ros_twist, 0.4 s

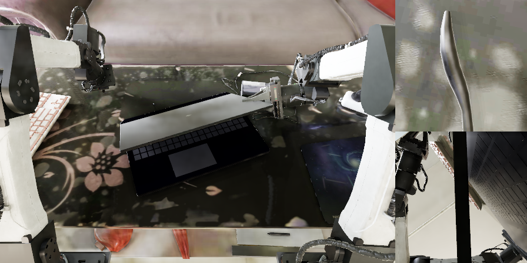R 394 -142 95, 8 96 -27, -54 -19 -82, 6. L 545 306 27, 55 13 -83, 21 -98 -1, 8. Camera -81 -12 562, 62 1 -78, 0 -100 -1

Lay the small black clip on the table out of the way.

right_twist: {linear: {x: -0.001, y: 0.000, z: 0.000}, angular: {x: 0.00, y: 0.00, z: 0.01}}
right_gripper: {position: 0.000}
left_twist: {linear: {x: -0.001, y: 0.000, z: -0.024}, angular: {x: 0.00, y: -0.01, z: 0.00}}
left_gripper: {position: 0.000}
